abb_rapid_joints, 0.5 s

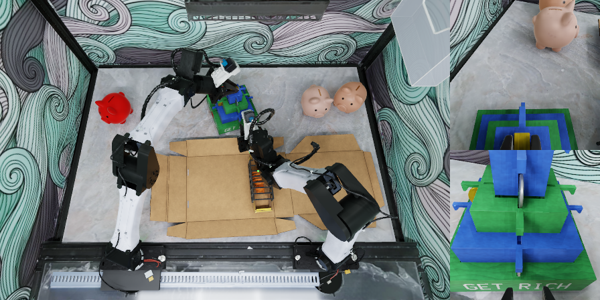R joints 35 112 49 36 15 7, 434 -59 79, 86 27 -42, 30 -95 0, 20. L joints -20 141 128 -31 42 31, 536 -19 159, 26 -82 -51, -94 -33 4, 12. Camera 39 10 893, 35 0 -94, 0 -100 0
T_ROB_R: MoveAbsJ [35.3,112.4,49.3,36.4,15.3,7.4], vmax, fine, tool0;
T_ROB_R: g_MoveTo 20.3;
T_ROB_L: MoveAbsJ [-20.2,140.9,127.7,-30.8,42.3,30.6], vmax, fine, tool0;
T_ROB_L: g_MoveTo 12.0;

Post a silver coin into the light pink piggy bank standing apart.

T_ROB_R: MoveAbsJ [35.3,112.2,49.7,36.6,14.7,7.6], vmax, fine, tool0;
T_ROB_R: g_MoveTo 20.4;
T_ROB_L: MoveAbsJ [-20.2,139.0,127.3,-29.0,43.5,30.0], vmax, fine, tool0;
T_ROB_L: g_MoveTo 0.0;
